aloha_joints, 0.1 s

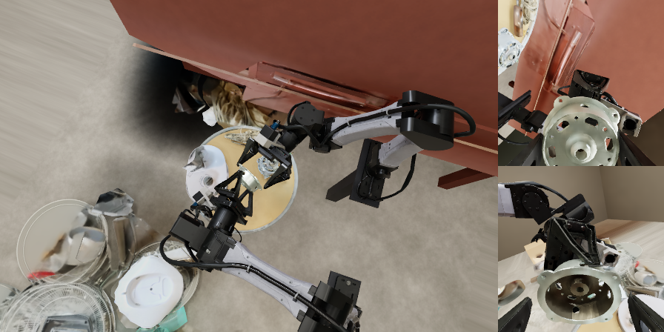R joints 7 90 38 53 -55 17, 364 -40 240, 45 89 2, 86 -43 -27, 92. L joints -10 116 98 -58 78 -44, 380 -7 238, -12 -97 -21, 45 -24 86, 69. Camera 318 133 991, 8 -24 -97, -95 -32 0
[-0.179, 2.033, 1.716, -1.005, 1.364, -0.760, 0.75, 0.129, 1.567, 0.661, 0.929, -0.968, 0.302, 1.00]

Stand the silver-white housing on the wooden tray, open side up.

[-0.179, 2.033, 1.716, -1.005, 1.364, -0.760, 0.59, 0.155, 1.581, 0.674, 0.924, -0.935, 0.299, 1.00]
